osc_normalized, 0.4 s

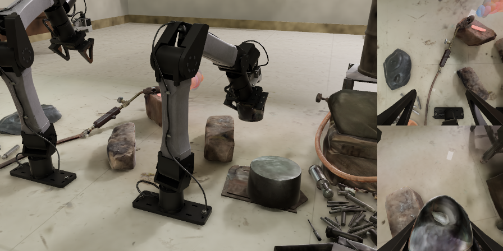R 407 -308 149, 60 -13 -79, -17 -98 3, 82. L 276 258 298, 47 0 -88, -1 -100 -1, 92. Camera -675 -532 549, 85 35 -39, 38 -93 0

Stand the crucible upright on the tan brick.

[0.013, 0.441, -0.038, -0.014, -0.004, 0.221, -0.68, 0.000, 0.000, 0.000, 0.000, 0.000, 0.000, -1.00]
